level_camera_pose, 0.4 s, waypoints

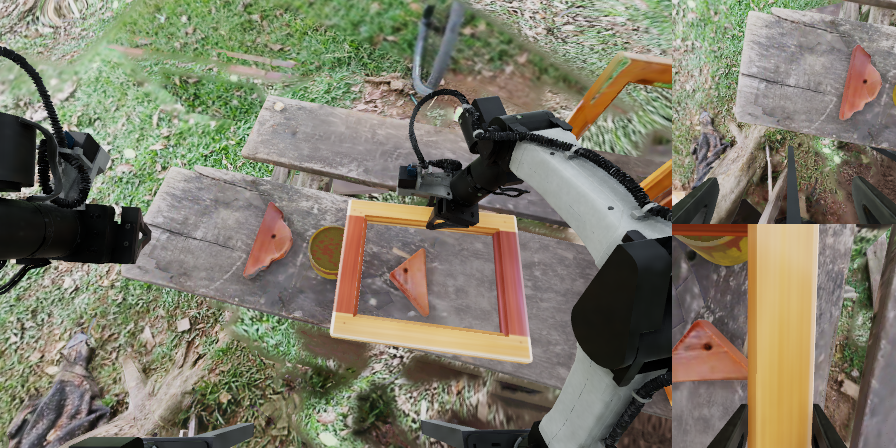R 181 606 311, -35 94 -1, 15 7 99, 41. L -307 445 201, -1 92 39, 100 3 -6, 93. Camera 699, 0 90 44, 100 0 0
R545651328465594499515507599041 L423611300499592539600503494093

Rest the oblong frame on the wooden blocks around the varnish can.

R511651342462592510525500597016 L423611300499592539600503494094
